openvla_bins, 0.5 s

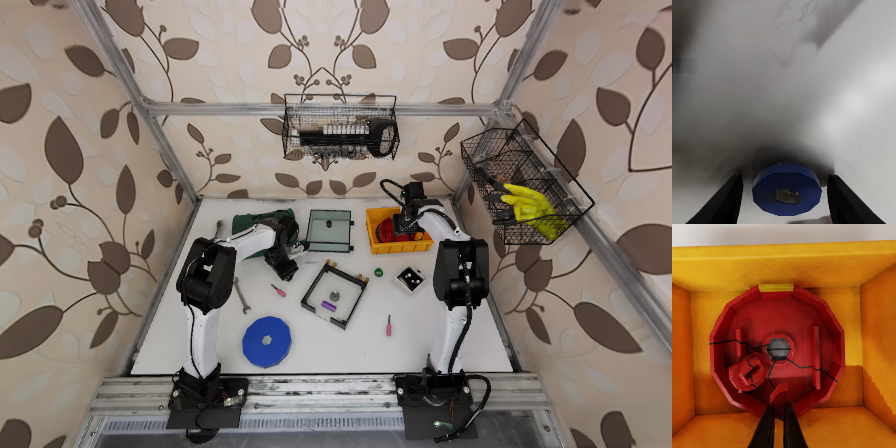R 242 17 1005, 0 24 97, 100 -2 1, 9. L -184 172 982, 0 63 78, 67 58 -47, 61. Camera 885, 0 -63 -78

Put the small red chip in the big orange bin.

130 142 144 127 129 129 5 128 128 128 128 128 128 166
